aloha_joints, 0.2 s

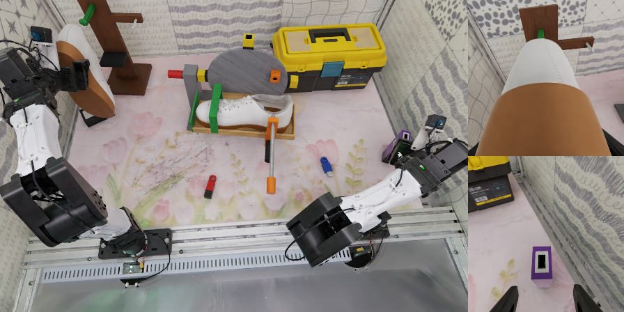R joints -66 34 25 -31 -34 -25, 174 -467 149, 76 -36 -54, -43 -90 0, 57. L joints 28 77 66 -11 33 19, 407 421 304, 94 -11 -32, -15 -98 -10, 78. Camera -192 26 833, 48 -2 -88, -7 -100 -2
[0.495, 1.340, 1.149, -0.191, 0.569, 0.339, 0.86, -1.156, 0.599, 0.435, -0.538, -0.589, -0.440, 0.62]

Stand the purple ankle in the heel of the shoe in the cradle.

[0.482, 1.383, 1.211, -0.214, 0.586, 0.283, 0.42, -1.155, 0.599, 0.435, -0.538, -0.587, -0.438, 0.63]
